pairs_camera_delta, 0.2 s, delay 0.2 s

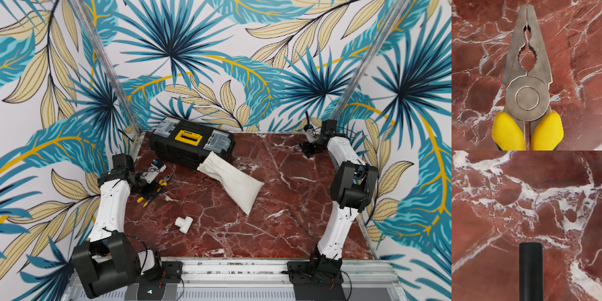R 409 -2 998, -15 16 98, 97 -18 18, 12. L -282 152 797, 30 23 93, 82 44 -37, 43. Camera 868, 2 -63 -78

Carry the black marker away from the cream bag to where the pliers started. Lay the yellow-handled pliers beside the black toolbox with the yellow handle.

R: position x=+22 y=-1 z=+83 rotation rx=-1.6 ry=+3.7 rz=+3.2 grip=-12 | L: position x=-115 y=-49 z=+58 rotation rx=+3.3 ry=-22.4 rz=-23.9 grip=-43
